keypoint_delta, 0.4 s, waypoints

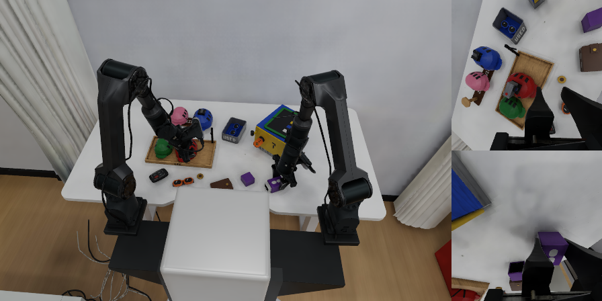R 200 961 699, -15 99 -7, 36 -1 -93, 42. L -131 866 779, 31 89 34, 28 25 -93, 42. Camera 983, 0 74 67, 100 0 0

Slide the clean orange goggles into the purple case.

R500502499519500462489501541 L434548452525490461531506475
